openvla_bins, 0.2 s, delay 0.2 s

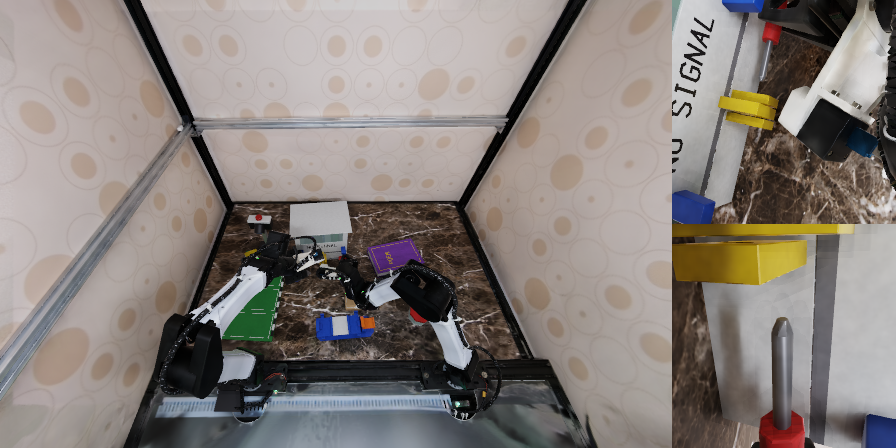R 36 136 985, -13 -50 86, -1 -86 -50, 15. L -105 148 855, 44 17 88, 31 90 -32, 45. Camera 887, 0 -64 -76

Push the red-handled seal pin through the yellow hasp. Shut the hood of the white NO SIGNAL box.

128 128 129 128 128 128 23 128 126 128 128 129 133 123
